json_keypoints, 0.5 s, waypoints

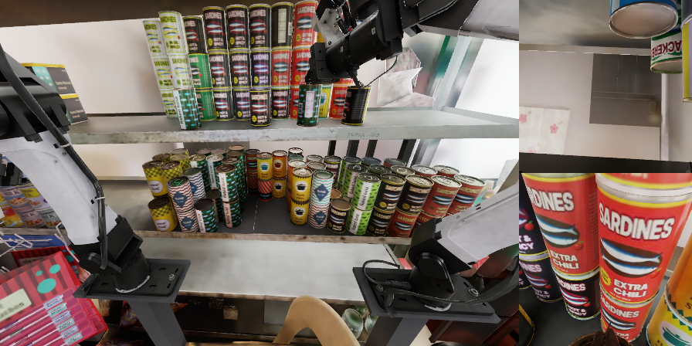R 261 -89 402, 85 42 -33, 45 -89 2, 0. L 110 578 219, 83 -4 -55, 2 100 -4, 92. Camera -245 -5 407, 89 8 -46, 7 -100 -3
{"right": {"points": [158.8, -139.0, 441.0, 256.0, -80.1, 401.5, 265.0, -98.0, 401.8]}, "left": {"points": [10.4, 582.2, 285.2, 111.1, 633.5, 216.4, 109.2, 521.9, 221.1]}}

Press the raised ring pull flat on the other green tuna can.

{"right": {"points": [172.5, -133.6, 424.9, 261.7, -76.6, 367.5, 271.2, -94.2, 368.2]}, "left": {"points": [10.4, 582.1, 285.3, 111.2, 633.3, 216.5, 109.3, 521.6, 221.4]}}
